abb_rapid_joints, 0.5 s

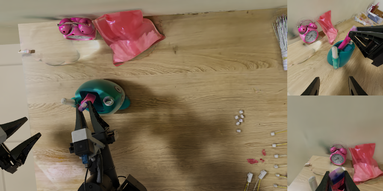R joints 52 128 85 36 37 7, 331 266 184, 86 50 -10, 50 -87 -4, 25. L joints 45 91 65 -77 61 88, 247 380 181, 70 -54 -47, -48 -84 24, 48. Camera 480 134 809, -14 2 -99, 24 -97 -5
T_ROB_R: MoveAbsJ [52.4,127.6,84.5,36.0,36.7,6.8], vmax, fine, tool0;
T_ROB_R: g_MoveTo 24.8;
T_ROB_L: MoveAbsJ [44.7,90.5,64.7,-76.6,61.1,88.1], vmax, fine, tool0;
T_ROB_L: g_MoveTo 48.4;

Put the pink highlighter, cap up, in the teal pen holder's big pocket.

T_ROB_R: MoveAbsJ [52.4,130.4,81.2,39.4,36.1,6.8], vmax, fine, tool0;
T_ROB_R: g_MoveTo 2.5;
T_ROB_L: g_MoveTo 48.5;
